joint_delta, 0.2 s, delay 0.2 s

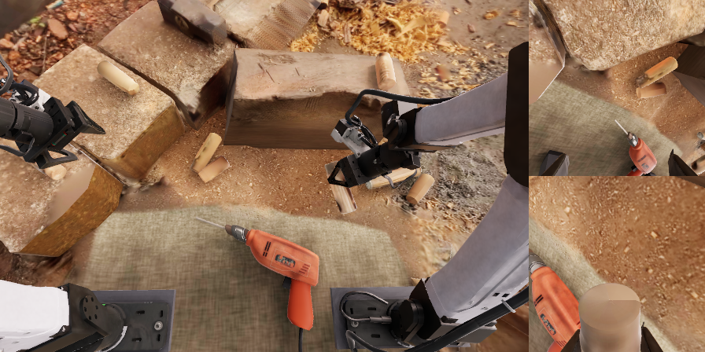R joints -5 121 50 -20 -27 -29, 299 -195 145, 4 46 -88, 42 -81 -41, 40. L joints 24 102 65 -47 19 -13, 322 333 279, 22 -25 -94, 55 -76 33, 72. Camera 64 -5 768, 36 -2 -93, -1 -100 2

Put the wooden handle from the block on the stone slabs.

R657475582517323898484 L354400337626763508499
